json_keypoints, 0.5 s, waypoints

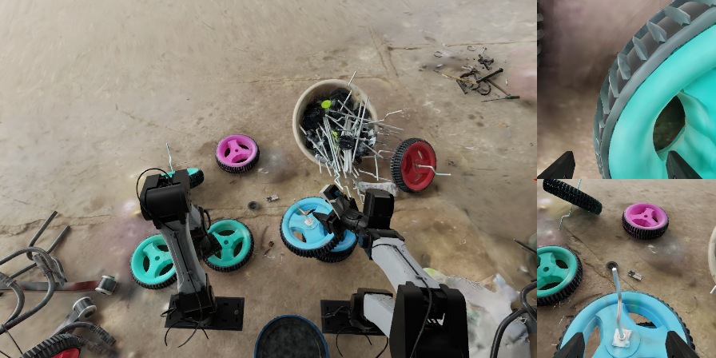R 283 -114 314, 59 63 -51, 75 -65 6, 59. L 207 268 59, -3 0 -100, 61 -79 -1, 66. Camera -116 30 1089, 54 2 -84, 3 -100 -1
{"right": {"points": [213.0, -189.5, 375.6, 253.5, -88.3, 311.9, 312.9, -139.8, 316.5]}, "left": {"points": [209.9, 268.5, 178.9, 233.1, 234.2, 58.5, 180.4, 301.8, 59.5]}}

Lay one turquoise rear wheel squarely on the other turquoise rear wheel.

{"right": {"points": [213.0, -189.5, 375.6, 253.0, -87.9, 311.8, 313.4, -140.2, 316.4]}, "left": {"points": [211.9, 269.6, 146.3, 239.0, 236.1, 26.6, 186.9, 302.9, 26.0]}}
